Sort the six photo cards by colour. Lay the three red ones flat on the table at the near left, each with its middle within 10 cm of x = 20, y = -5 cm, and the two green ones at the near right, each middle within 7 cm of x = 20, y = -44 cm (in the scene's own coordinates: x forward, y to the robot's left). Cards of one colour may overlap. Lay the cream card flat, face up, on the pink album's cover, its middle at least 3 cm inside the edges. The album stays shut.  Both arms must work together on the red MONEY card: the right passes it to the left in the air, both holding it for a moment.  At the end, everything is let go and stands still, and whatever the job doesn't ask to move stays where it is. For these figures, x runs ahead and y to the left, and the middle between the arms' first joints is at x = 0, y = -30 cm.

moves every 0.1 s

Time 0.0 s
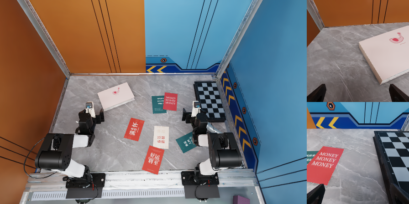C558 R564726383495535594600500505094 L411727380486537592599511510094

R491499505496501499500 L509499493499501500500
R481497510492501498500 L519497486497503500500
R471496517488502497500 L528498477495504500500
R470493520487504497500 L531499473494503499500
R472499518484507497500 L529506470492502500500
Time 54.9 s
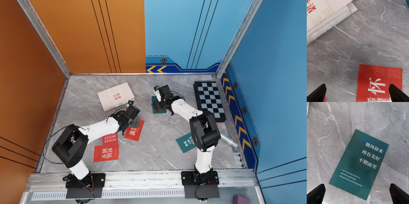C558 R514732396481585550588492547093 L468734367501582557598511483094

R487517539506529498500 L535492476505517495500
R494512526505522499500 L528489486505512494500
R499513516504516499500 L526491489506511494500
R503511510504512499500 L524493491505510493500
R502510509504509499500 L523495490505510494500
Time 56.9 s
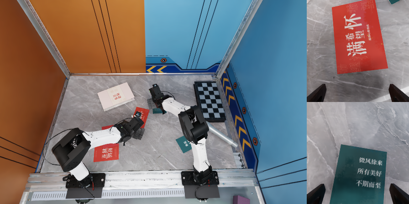C558 R512740404497582557597489523093 L476741356511583554592512462094

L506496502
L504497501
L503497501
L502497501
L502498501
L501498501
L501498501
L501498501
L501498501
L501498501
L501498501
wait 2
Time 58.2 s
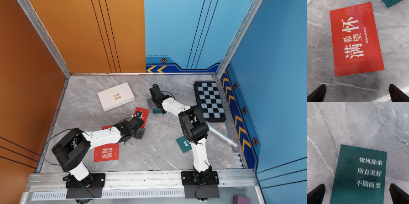C558 R512740404497582557597489523093 L477740356513583555592511461094

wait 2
R499500498500496499500
R498501498500493497500
R498505498500493498500
R498509498500495498500
R498512498500497499500
R499515498
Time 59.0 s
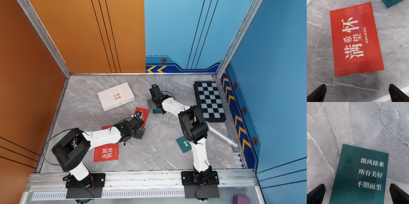C558 R511741404496582556596487526093 L477740356513583555592511461094

R499517498
R499516498
R499514498
R499512498
R499509498
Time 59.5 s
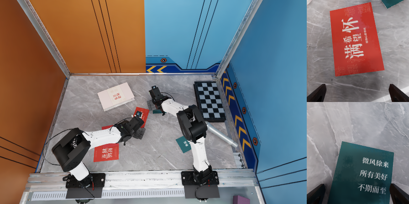C558 R511744404496582557596487526093 L477740356513583555592511461094

R500509497
R503509496
R505509496
R507509496
R508509494498498499500
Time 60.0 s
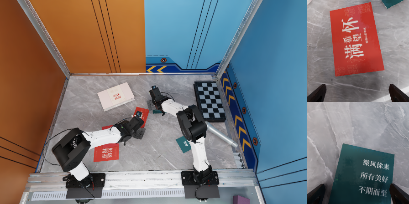C558 R511744405495581558595487527093 L477740356513583555592511461094

R509508493498498499500
R511506493497498499500
R513505492497498498500
R515504492497498497500
R516504491497499497500
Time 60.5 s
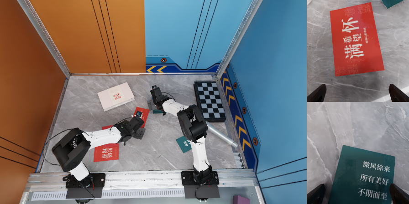C558 R511744406492581558595489528093 L477740356513583555592511461094

R517503491497499497500
R516504491497505501500
R516506491496511505500
R514507491496516508500
R513507491496519511500
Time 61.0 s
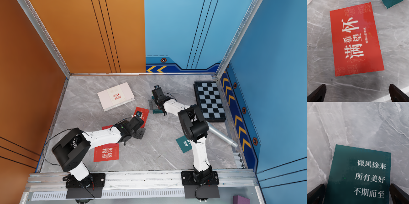C558 R513745406492581558598495520093 L477740356513583555592511461094

R512505492497515508500
R510504492497510504500
R509503493498506502500
R509503493498504500500
R509502494498503500500
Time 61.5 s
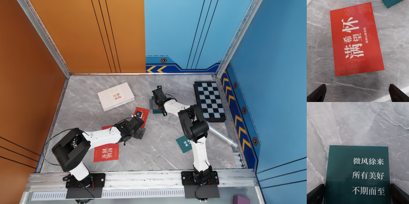C558 R514746405493582557599501511093 L477740356513583555592511461094

R508502494
R508502494
R507501494
R505502496
R503502496
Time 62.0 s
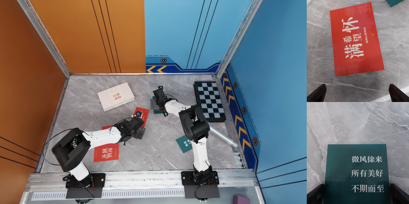C558 R516746404494582557600501509093 L477740356513583555592511461094

R501501497
R501501497
R500501498
R500501498
R500501498
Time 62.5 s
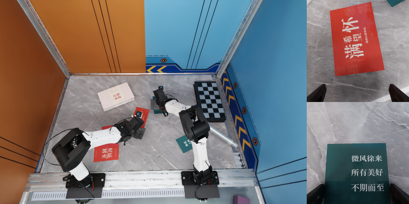C558 R516746404494582556600501509093 L477740356513583555592511461094

hold
hold
hold
R500501499500499499495
R499501500500499499495
R499501500500500500490
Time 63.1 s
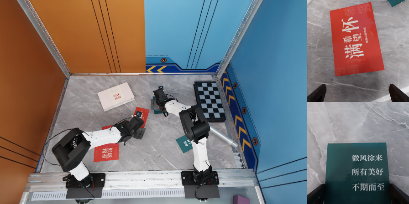C558 R516746404494583556600501509090 L477740356513583555592511461094

R500501500500500499490
R500501500500500499490
R500501500500500500495
R499501500500500500495
R500493500500500500495
